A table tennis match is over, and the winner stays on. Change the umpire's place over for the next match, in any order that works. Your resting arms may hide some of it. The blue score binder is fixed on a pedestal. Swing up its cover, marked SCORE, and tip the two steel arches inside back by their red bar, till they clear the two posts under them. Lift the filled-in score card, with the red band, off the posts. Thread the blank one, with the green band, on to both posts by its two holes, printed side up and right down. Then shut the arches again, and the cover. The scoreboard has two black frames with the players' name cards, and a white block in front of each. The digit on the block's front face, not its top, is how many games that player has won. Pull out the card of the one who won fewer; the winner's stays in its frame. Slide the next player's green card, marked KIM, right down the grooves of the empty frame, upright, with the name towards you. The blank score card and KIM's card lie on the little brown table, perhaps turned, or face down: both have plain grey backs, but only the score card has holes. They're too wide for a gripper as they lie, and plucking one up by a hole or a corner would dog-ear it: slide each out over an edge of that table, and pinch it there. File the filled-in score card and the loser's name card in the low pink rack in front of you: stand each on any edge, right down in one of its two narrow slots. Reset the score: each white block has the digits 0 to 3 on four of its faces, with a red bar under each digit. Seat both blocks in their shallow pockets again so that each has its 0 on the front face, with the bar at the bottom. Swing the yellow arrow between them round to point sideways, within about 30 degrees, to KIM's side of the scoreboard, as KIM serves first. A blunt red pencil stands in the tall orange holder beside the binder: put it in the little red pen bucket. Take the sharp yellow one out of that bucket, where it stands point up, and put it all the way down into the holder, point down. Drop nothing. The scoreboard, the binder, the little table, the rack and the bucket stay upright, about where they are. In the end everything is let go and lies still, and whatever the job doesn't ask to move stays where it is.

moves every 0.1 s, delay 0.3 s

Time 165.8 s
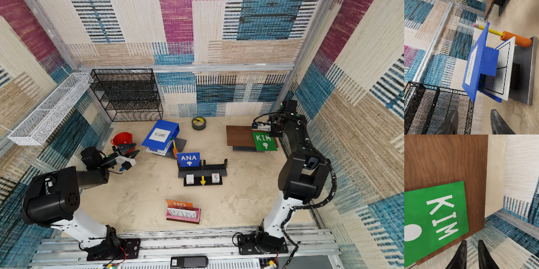C550 R587658388498579561506439579020 L419659362573509568522591464042

R499479472532498497511 L544516484471471490500
R497480472535498497516 L538505491478471492505
R494481474536497498510 L534496494483470492505
R494489482535497498513 L532499494483468493500
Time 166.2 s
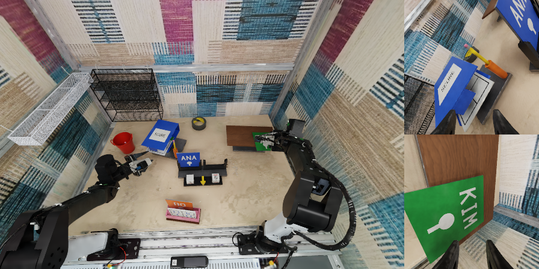C550 R588660374499566576506425565040 L439661352561526575542569441046

R496492490533497497508 L530499495484466494500
R498497497530498496506 L526500492486462493500
R500501499527499496500 L523502488486458493500
R501499498526500495500 L524503485489453491507
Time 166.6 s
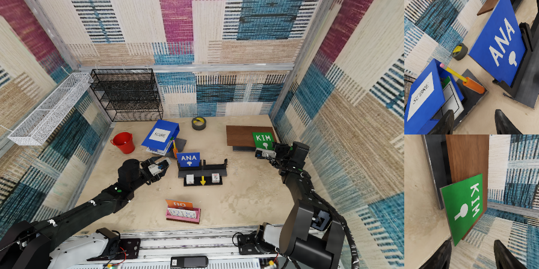C550 R586663363500544590506410544057 L458661345549538579555557439050

R501498495525500495500 L526501484493450489507
R499495493523502494500 L532503486497452485507
R498494493521503494500 L535507488499454482500
R499490510517502495500 L541515489500460478500
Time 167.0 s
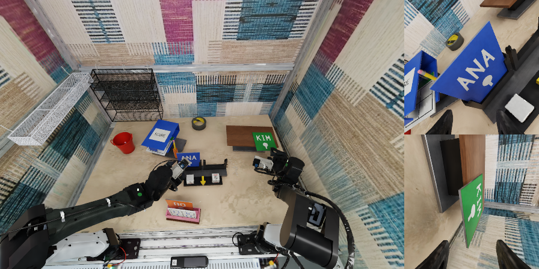C550 R585669360501529596504404529058 L473662339529547583572546448055

R503487525513502496500 L546520488500466476500
R503485533511501497500 L548528485499471476500
R504485533509501498500 L548532483499475476500
R502494525505501499500 L540535485498480481500
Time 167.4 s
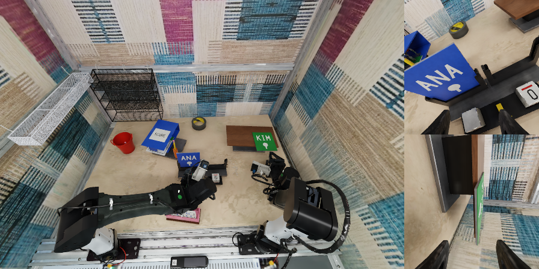C550 R585674360504518598502402518058 L493666333506549587592530476060

R500501520 L531537487498485486500
R500503512 L512533498499489492500
R500504507 L500529506501492497500
R500502502 L492524510501494500500
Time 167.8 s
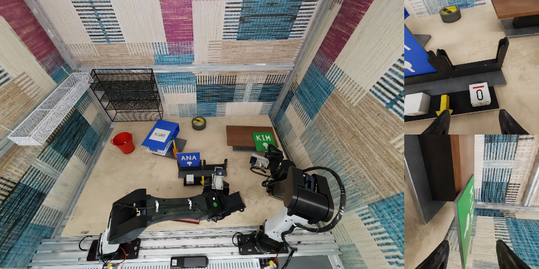C550 R586670370504512599499401512058 L515678326501553585600505496060

R499501500 L491522511502496501500
L491518509502497502500
L492514507502498503500
L495506505502498502500
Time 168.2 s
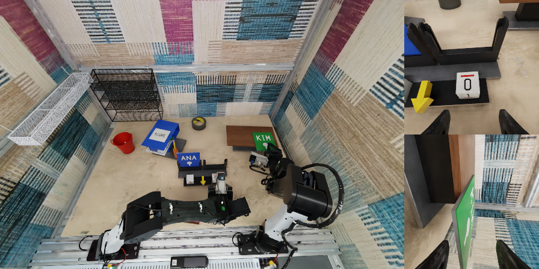C550 R586671371505512599500401512058 L516684326499553585600500500060

R499502500 L496500505503498502500
R499502500 L495500505503498502500
R499503500 L495500505502498502500
R499502499 L495501505502498502500
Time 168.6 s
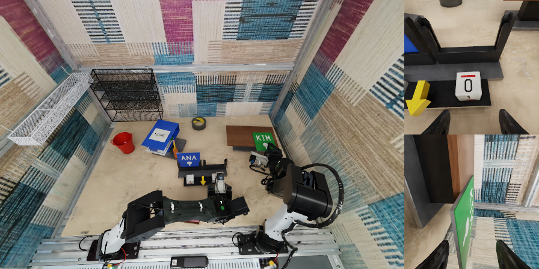C550 R586670371505511599499401511058 L516686327500553585600499501060

R499503499 L495500505502498502500
R499503499 L495501505502498502500
R499504499 L495501505502498502500
R499504499 L495501505502498502500
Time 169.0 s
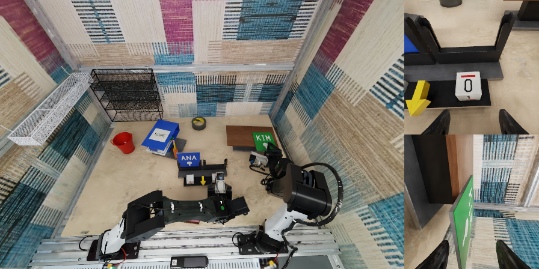C550 R586670372505510599499401510058 L516686327500553585600499501060

R499504499 L495500505502498502500
R499504499 L495501505502498502500
R499504499 L495500504502498502500
R499504499 L495500504502498502500
R499504499 L495501504502498502500
R500503499 L495501504502499503500
L495500504502499503500
L495501504502499503500
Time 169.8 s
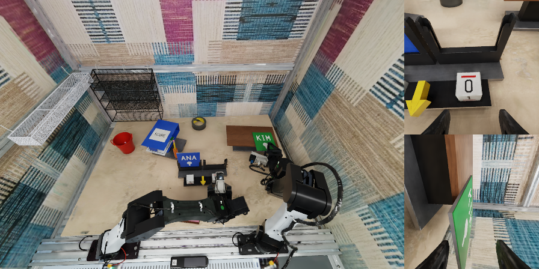C550 R586671372505510599500401510058 L516686327499553585600499502060

L495501504502499503500
L495501504502499503500
L495501504502499503500
L495501504502499503500
L495501504502499503500
L496501503502499502500
L496501502502499502500
L497502501
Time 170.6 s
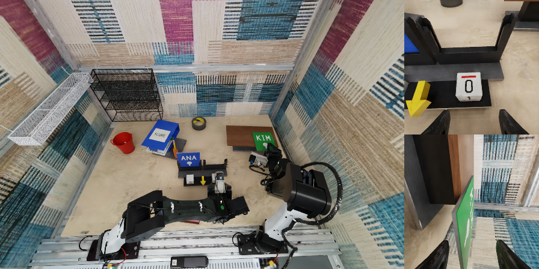C550 R586671371505510599500401510058 L516686328499553585600499502060

L498502500
L498503500
L498503500
L497505504502499502500
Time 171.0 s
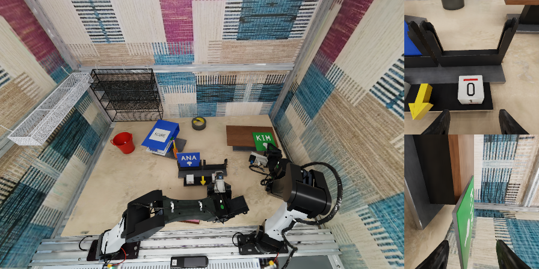C550 R586671371505510599500401510058 L515685328498552586600499503060

L496506509503499503500
L495508512503499503500
L495510513502499503500
L497513511500501503500
L500514508
L501514505498502502500
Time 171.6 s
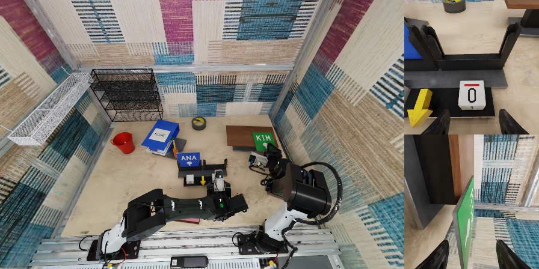C550 R586671371505510599500401510058 L514686331497549587600499504060

L501514505498502501500
L500514505497502501500
L499514505497501501500
L500512502497501501500
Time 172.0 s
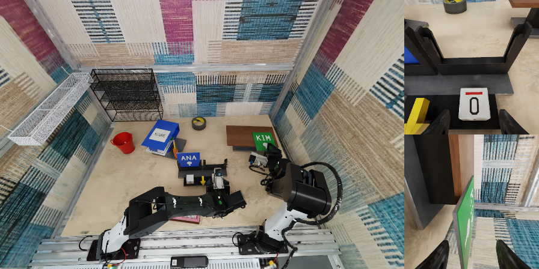C550 R586671371505510599500401510058 L514687334496549587600500504060

L501511499497502501500
L503508497497502501500
L503505497498502500500
L503506497498502500500
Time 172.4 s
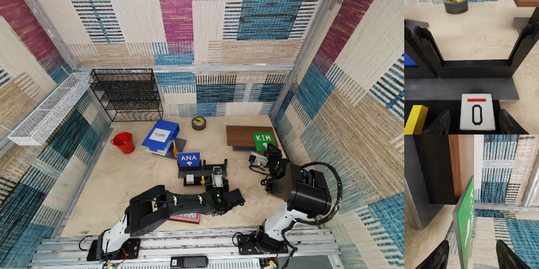C550 R586671371505510599500401510058 L513688336495549587600501505060

L503506497498502500500
L503506497497502500500
L502506497497502500500
L502506497497502500500
L502506497497502500500
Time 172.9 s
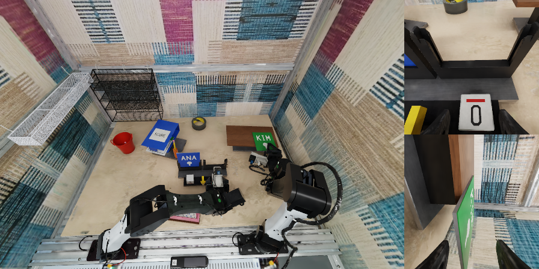C550 R586671371505510599500401510058 L514688336496548587600500505060

L502506497497502500500
L502506497497502500500
L502506497
L501504497
L501503498
L500502499
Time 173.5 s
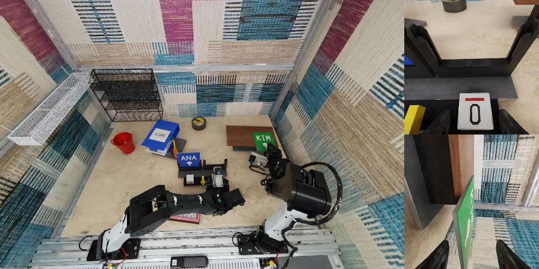C550 R586671371505510599500401510058 L514689336497550587600500504060

hold
hold
hold
hold
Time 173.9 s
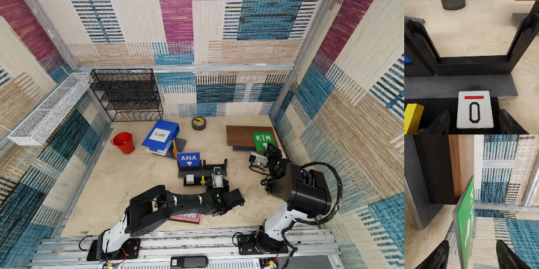C550 R586671371505510599500401510058 L514690336497551586600500503060

L501500499500500500460
L501500499500500500460
L501500499500500500460
L500500499500500500465
L500500499500500500465
L500500499500500500465
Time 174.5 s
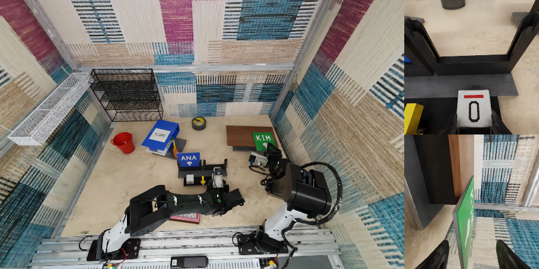C550 R586671371505510599500401510058 L514690336497551586600500503036

L502481497502500499490
L503462494503499498490
L503453487501504505490
L505445481498509510490
L505450485495520526490
L505458493492530539490
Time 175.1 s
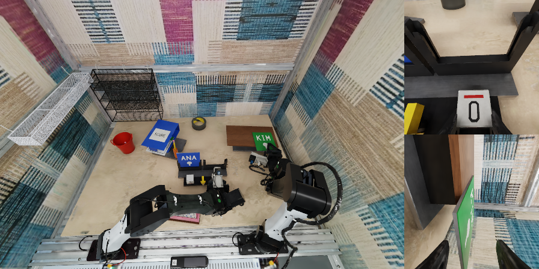C550 R586671371505510599500401510059 L514689335496551586600502503036

L502479499489536550490
L499495501488539556490
L499497501488542555490
L500498500489544554490
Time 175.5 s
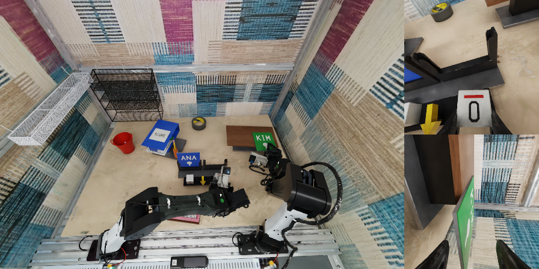C550 R586671371505510599500401510059 L516680331499557582592533478036

L501500499489546553490
L501500500489547552490
L502499500489549550490
L502499500489550549490
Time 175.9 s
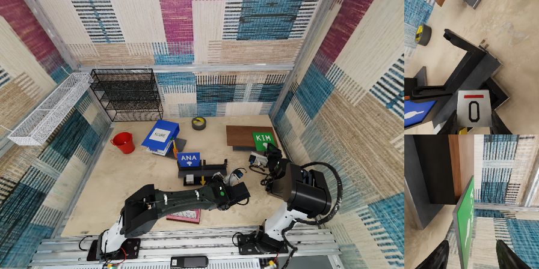C550 R586671371505510599500401510059 L516679332499566575548566443036

L501500499489551547490
L501501498490552546490
L500501497490553544490
L499500497490554543490
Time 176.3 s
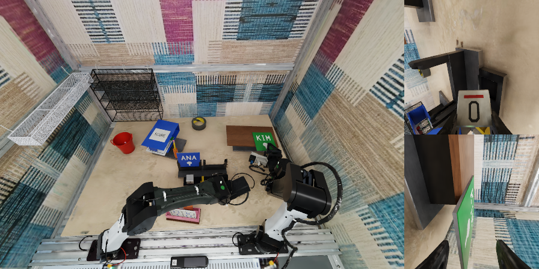C550 R586671371505510599500401510059 L517679332500573569492569428036

L499499498490555541490
L499499499490556540490
L499500499490554536490
L499501500491551533490
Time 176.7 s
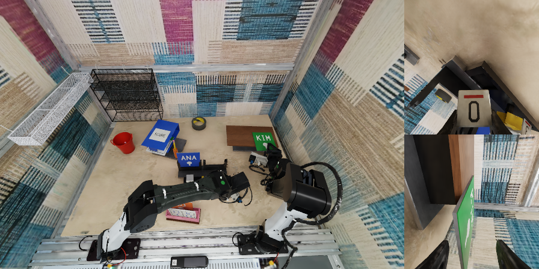C550 R586671371505510599500401510059 L517680331500579561433545442036

L500509504493538524490
L501517508495526515490
L500521510496515509490
L499522511497508505490
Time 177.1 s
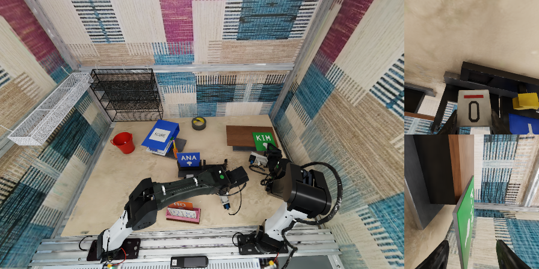C550 R586671371505510599500401510059 L517680332501585553402510486036

L500515507498504502490
L501509503
L502503500
L502500499
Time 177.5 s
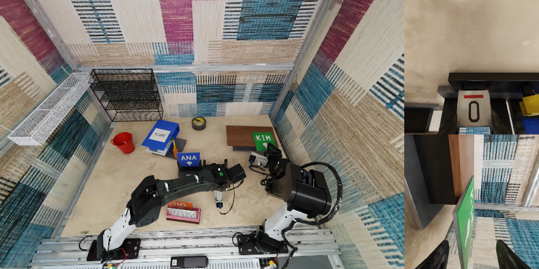C550 R586671371505510599500401510059 L516686335499586551400501497036

hold
hold
hold
hold
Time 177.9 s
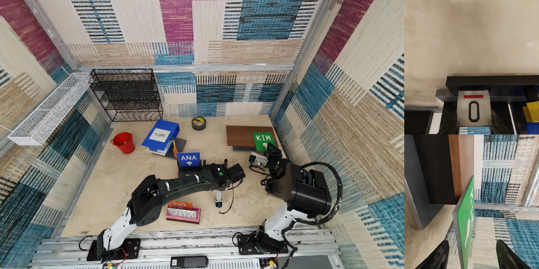C550 R586671371505510599500401510059 L516687335500586551400501498036

L500499502500500499490
L499497504501499500490
L498496504
L498496504
L499496504
L500496504
L500496503
L500496504
L501496504
L500496504
L500496504
L500496504
L500496503
L500496503
L500496503
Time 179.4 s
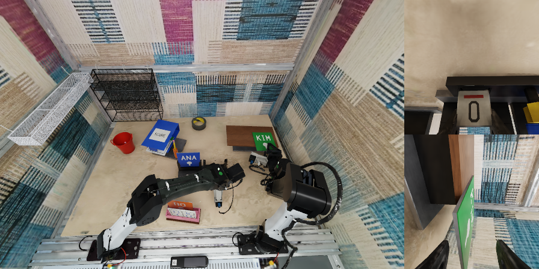C550 R586671371505510599500401510059 L516687336500586550400502498036

L501496503
L501496503
L501496503
L501496503
L501496503
L501496503
L501496503
L501496503
L501496503
L500497503
L500498502
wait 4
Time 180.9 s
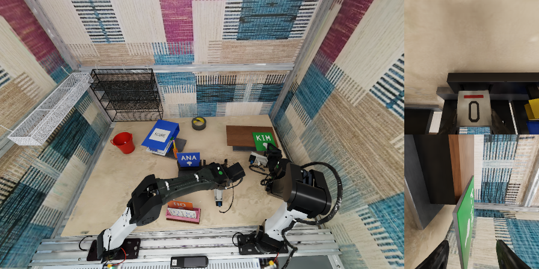C550 R586671371505510599500401510059 L516686336501586551400502497036

hold
L499504500
L499507499499500501490
L499510499499500502490
L499512499498500503490
L499513499498500503490
L499511498
L499511497
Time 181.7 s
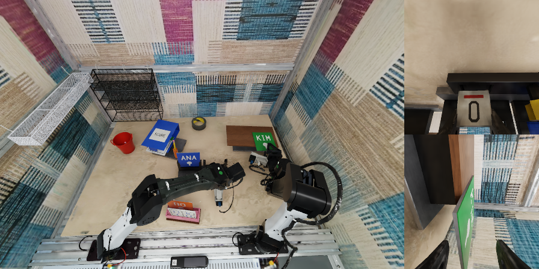C550 R586671371505510599500401510059 L516688336499586551400501497036

L499513498498501502490
L498516497498501503490
L497517497498500503490
L497520497497500504490
L497523496497500504490
L500500500500500500490
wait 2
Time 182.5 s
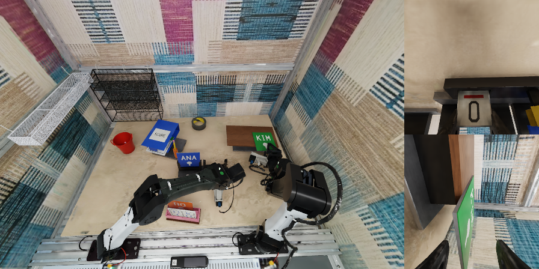C550 R586671371505510599500401510059 L516688336498586551400499497036

hold
L501498500
L501495499501500498490
L501493499
L500494499
L499495498
L498498498
L498501498500500499490
L498504497500500500490
L498507497499500501490
L497509497
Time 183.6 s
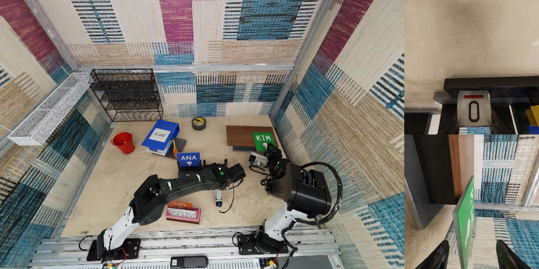C550 R586671371505510599500401510059 L516688336498586551400500497036

L497512497499500502490
L496515497498500503490
L496518497498500503490
L496518497498500504490
L496521497498500504490
L495524496497500505490
L495525496497500505490
L495524496497500505490
L495524496497500505490
L496521497497500504490
L497518497497500503490
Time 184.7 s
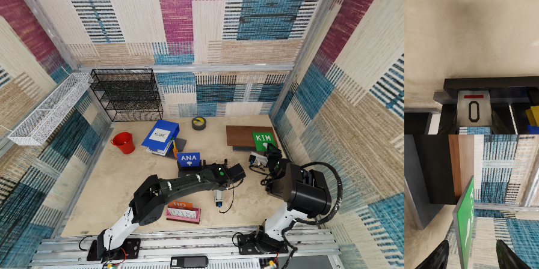C550 R586671371505510599500401510059 L516688336498586552400499497036

L497517497497500503490
L497517497497500503490
L497517497497500503490
L497517497497500503490
L497517497498500503490
L497517497498500503490
L497517497497500503490
L497517497497500503490
L497517497497500503490
L497517496497500503490
L497518494496500503490
L499502495498500500490
L503485497499500497490
L504482497500500496490
L504479497500501495490
L502485497500500496490
L501489497500500497490
L501492497500500498490
L500495497
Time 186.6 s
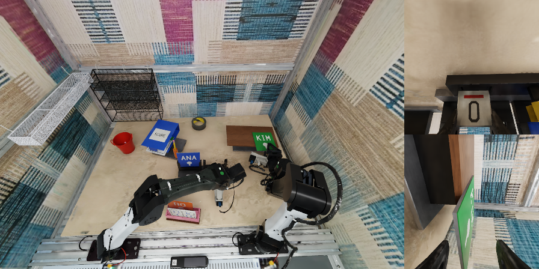C550 R586671371505510599500401510059 L517687337498585552400500497036

L499498498500500499490
L499498498
L499497497
L499497497
L499497497
L500496497
L500495498
L500495498
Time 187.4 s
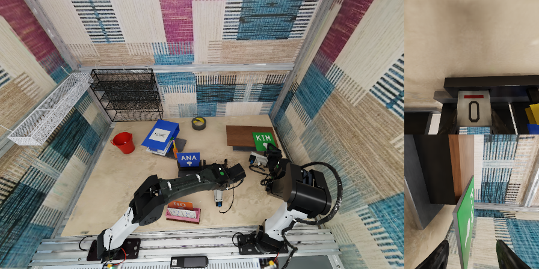C550 R586671371505510599500401510059 L516688336498586552400499497036

L500495498
L500495498
L500495498
L501494498
L501494498
L500494498
L501494498
L501494498
L501494498
L501494498
L501494498
L501494498
L501494498
L501494499
L500494499
L500494499
L501495499
L501494499
L501493499
L501493499
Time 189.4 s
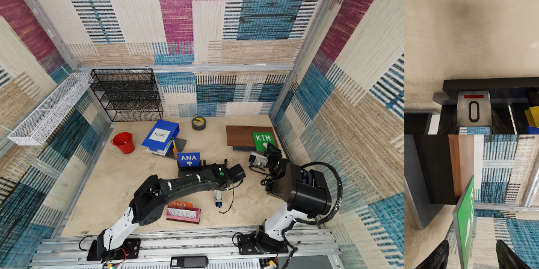C550 R586671371505510599500401510059 L516688336497586551400499497036

L501496499500500499490
L501499499
L501502499500500500490
L500505499499500501490
L500507499
L500510499
L500513499499500502490
L499516499498500503490
L499517499498500503490
L499519499498500504490
L500500500500500500490
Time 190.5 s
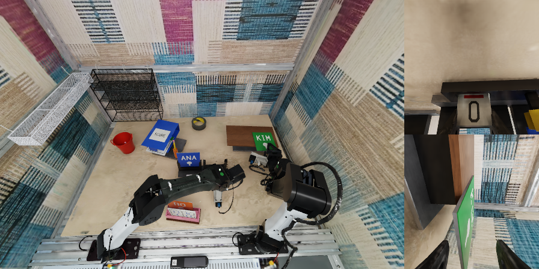C550 R586671371505510599500401511059 L516689336497586551400498497036

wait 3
R500500500500500500460 L498501499500500500519
R500500500500500501460 L497501498500500501519
R500500500500500500460 L497487491500499501518
R500500500500500500480 L499470485501498500500
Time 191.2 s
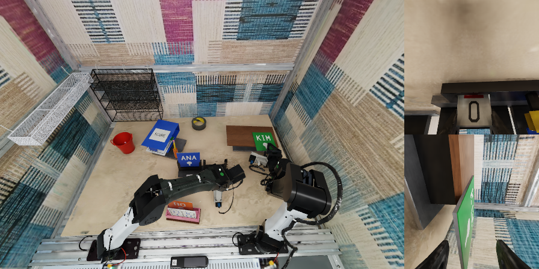C550 R586671371505510599500401511041 L516689336497586551400498497036

R500500500500500500493 L496458472504499501500
L495449460507501502500
R500495495497499502500 L490443447512504503500
R500488491496498503500 L485443440515505503500
